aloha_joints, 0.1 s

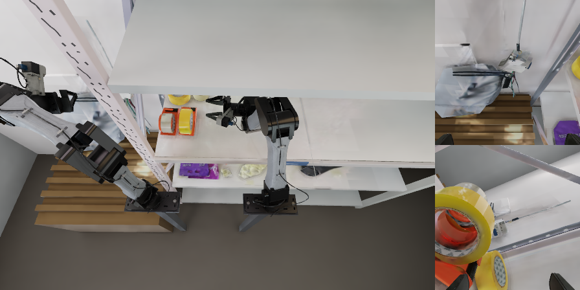R joints 13 124 51 74 -74 -66, 368 24 135, 4 100 1, 37 -2 93, 67. L joints 64 91 94 -61 48 48, 273 505 304, 82 0 -57, 1 -100 2, 92. Camera -177 -15 851, 46 0 -89, 2 -100 1
[1.114, 1.591, 1.643, -1.062, 0.834, 0.841, 1.00, 0.229, 2.156, 0.893, 1.297, -1.297, -1.160, 0.73]

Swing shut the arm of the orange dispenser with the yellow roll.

[1.114, 1.591, 1.643, -1.062, 0.834, 0.841, 1.00, 0.229, 2.152, 0.905, 1.296, -1.303, -1.156, 0.73]
